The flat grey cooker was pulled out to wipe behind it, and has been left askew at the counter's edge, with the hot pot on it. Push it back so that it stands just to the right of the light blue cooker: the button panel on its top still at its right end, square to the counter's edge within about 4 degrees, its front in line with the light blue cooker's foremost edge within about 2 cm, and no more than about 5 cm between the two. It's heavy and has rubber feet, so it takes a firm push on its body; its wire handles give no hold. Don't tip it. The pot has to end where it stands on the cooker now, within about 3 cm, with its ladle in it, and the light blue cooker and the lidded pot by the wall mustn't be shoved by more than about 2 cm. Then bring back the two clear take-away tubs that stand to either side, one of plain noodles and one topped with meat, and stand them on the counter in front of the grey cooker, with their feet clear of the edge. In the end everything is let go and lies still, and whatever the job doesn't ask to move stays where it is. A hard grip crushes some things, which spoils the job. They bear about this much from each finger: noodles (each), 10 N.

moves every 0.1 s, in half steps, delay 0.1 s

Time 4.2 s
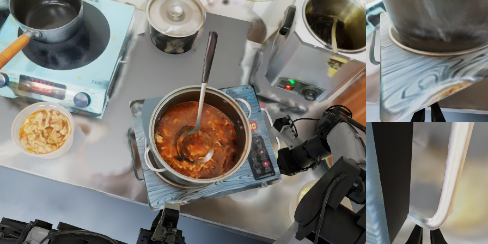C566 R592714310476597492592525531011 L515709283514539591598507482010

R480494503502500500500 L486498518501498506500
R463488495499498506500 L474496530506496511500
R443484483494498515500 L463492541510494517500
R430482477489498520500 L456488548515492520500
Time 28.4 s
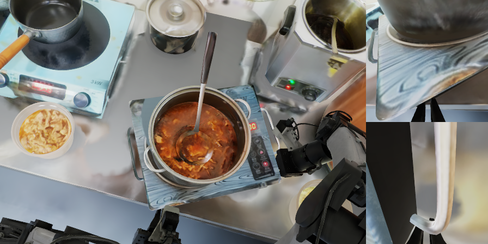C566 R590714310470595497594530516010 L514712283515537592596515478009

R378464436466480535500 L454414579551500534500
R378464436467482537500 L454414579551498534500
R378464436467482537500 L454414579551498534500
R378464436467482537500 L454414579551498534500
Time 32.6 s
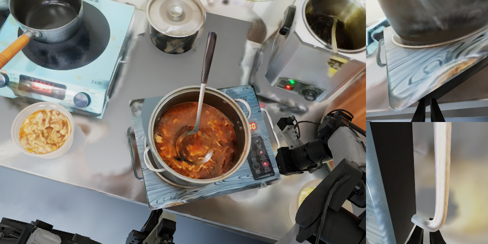C566 R590713312469595500593530519010 L511712283519527594594524475009

R501496492495498505500 L504490499506504501500
R501498494497498504500 L504490499506504501500
R499500494 L504490499
R497502494 L504492499
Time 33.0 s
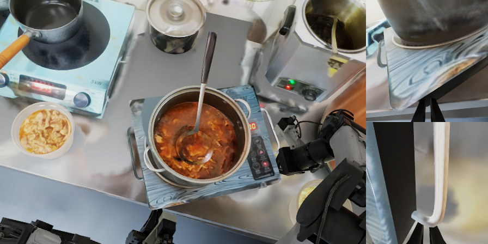C566 R590712311467594499593532519010 L511711283519526595593525474009

L502492500
L502496500
hold
hold
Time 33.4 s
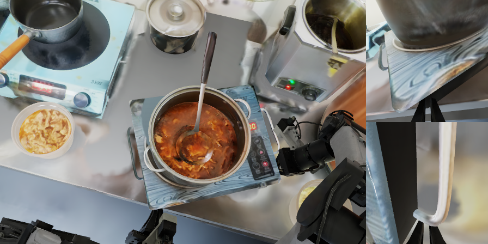C566 R590712311467594498592533520010 L511710283520525595593526474009

hold
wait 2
R498500498 L510502503
R496500499 L519500508
R490500497 L516500512
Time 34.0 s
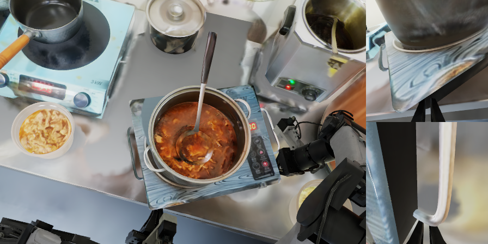C566 R590712311467594498592533520010 L511710283520524595592527473009

R485500496498500502500 L512498517500498498500
R469494494497498506500 L504490528504494497500
R454488490496498513500 L495480539508492499500
R446484485494496515500 L490474546512490500500
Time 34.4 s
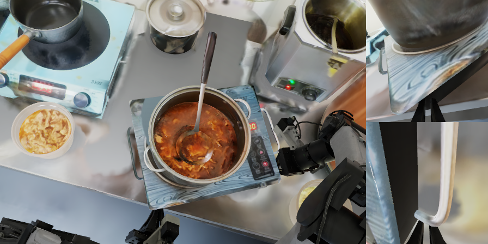C566 R589712311465594498592534520010 L511710283521523595590532472009

R435480482492496519500 L483466555516488502500
R427476480491494521500 L482460559519488504500
R418474477491494523500 L476454564523488507500
R412470475489494526500 L477450568523488507500
R408468474490492528500 L473446570525488509500
R402466473488492530500 L471444572528486510500
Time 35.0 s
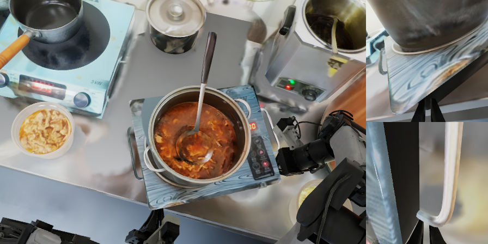C566 R589712311465594499592534519010 L511710283521523595590533472009

R397464469488492532500 L470440577530486512500
R500500500500500500500 L500500500500500500500
L500500500500500500500
L500498502
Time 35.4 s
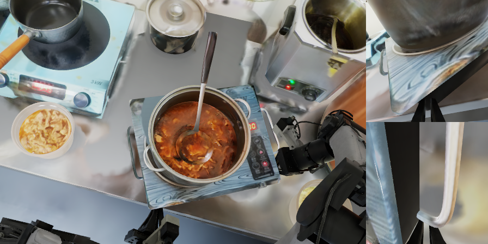C566 R589712311465594499592534520010 L511710284522522595590534472009

R492498501 L499498504
R492498501 L506504499493498493500
R494498499 L513510494486500486500
R496500499 L526510497486504486500
R496500497 L538510499486506484500
